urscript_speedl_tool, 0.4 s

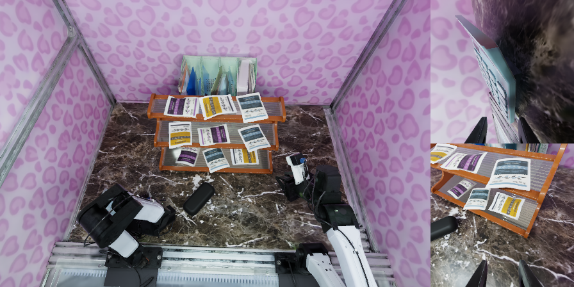R 230 770 338, -45 58 68, 88 14 46, 34. L -374 938 227, -87 45 21, 42 89 -18, 32. Camera 973, -1 85 53, 100 1 0

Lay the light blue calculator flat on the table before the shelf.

speedl(in_tool([0.000, 0.000, 0.000, 0.00, 0.00, 0.00]), a=5) # right
rq_move(158) # right
speedl(in_tool([0.002, 0.007, 0.034, 0.00, -0.01, 0.00]), a=5) # left
rq_move(165) # left
